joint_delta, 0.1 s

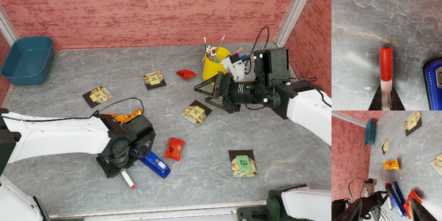R joints 9 68 45 -18 -45 39, 295 -135 196, 40 79 -47, 9 -54 -83, 70. L joints -54 93 48 -44 -13 -86, 180 121 17, 19 12 -97, 53 -85 0, 13. Camera -121 -1 697, 59 -4 -81, -7 -100 0

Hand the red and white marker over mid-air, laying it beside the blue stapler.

R500500500500500500501 L500500500500500500521
